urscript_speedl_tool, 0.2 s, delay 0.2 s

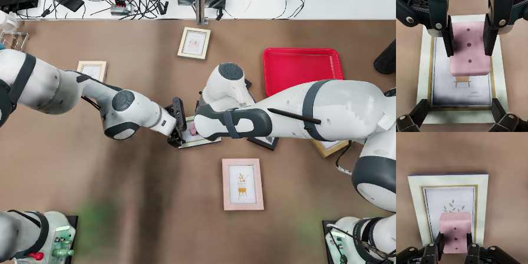R -23 902 374, -27 96 -6, 20 -1 -98, 35. L -90 954 377, 42 91 8, 18 0 -98, 89. Camera 973, -2 93 37, 100 3 0

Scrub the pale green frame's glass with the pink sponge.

speedl(in_tool([0.012, 0.002, 0.046, 0.00, 0.00, 0.00]), a=5) # right
rq_move(254) # right
speedl(in_tool([0.000, 0.000, 0.000, 0.00, 0.00, 0.00]), a=5) # left
rq_move(0) # left
